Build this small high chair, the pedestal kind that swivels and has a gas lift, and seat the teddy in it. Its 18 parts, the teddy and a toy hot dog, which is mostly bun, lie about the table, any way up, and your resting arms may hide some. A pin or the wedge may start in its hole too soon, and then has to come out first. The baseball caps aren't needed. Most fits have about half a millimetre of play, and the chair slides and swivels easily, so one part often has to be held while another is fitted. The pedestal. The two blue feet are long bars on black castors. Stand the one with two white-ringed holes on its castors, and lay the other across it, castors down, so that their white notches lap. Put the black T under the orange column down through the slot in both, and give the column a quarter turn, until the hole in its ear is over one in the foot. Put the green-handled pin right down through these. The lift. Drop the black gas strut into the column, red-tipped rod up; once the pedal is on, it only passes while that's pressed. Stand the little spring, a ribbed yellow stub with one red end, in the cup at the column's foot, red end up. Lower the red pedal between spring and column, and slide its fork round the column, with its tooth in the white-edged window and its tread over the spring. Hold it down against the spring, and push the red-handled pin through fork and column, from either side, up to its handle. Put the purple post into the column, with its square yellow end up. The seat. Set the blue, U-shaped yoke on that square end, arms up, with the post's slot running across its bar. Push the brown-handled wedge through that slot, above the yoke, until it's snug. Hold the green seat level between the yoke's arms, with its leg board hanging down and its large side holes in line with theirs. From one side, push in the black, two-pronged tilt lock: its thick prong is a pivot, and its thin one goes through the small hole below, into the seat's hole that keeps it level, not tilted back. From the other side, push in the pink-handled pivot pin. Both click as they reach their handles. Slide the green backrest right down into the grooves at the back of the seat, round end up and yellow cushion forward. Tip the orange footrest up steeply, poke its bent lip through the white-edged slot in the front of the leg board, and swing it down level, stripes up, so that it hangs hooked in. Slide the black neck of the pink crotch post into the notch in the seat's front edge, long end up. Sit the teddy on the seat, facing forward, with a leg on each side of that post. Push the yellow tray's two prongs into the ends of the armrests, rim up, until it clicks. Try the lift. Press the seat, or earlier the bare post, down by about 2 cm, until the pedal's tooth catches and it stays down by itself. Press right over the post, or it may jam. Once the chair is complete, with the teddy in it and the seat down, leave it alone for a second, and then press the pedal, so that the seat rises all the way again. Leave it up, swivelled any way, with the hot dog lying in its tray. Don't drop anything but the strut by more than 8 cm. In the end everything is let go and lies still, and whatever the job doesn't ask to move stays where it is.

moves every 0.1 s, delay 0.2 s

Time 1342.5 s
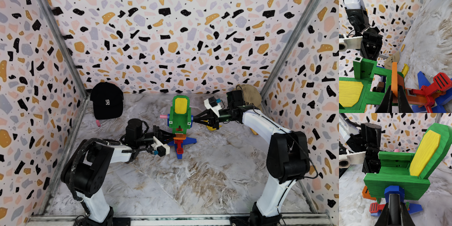C549 R531661383403523502502500600013 L511674368598512518497590457008

R499499497 L499499508501495501493
R499499498 L499499508501495501493
R499499498 L499499508501495501493
R499499498 L498499508501495501493
R499499498 L498499508501495501493
R500500500500500500490 L498501507506498500493
R502500502501501499490 L497502505511500499493
R503501504501502498490 L498504504515503498493
R504502506502503498490 L498504501517505497493
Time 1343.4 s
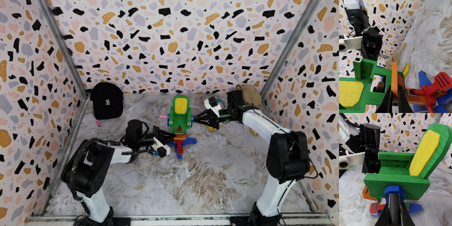C549 R532661383403523502502500600013 L511675368598510519498592461008

R504502506502502498490 L498504500517504498493
R503502505502502498490 L497504500517502499493
R503502505502502498490 L498503499512501499493
R503502505502502498490 L498502499507501500493
R503502505502502498490 L498501499
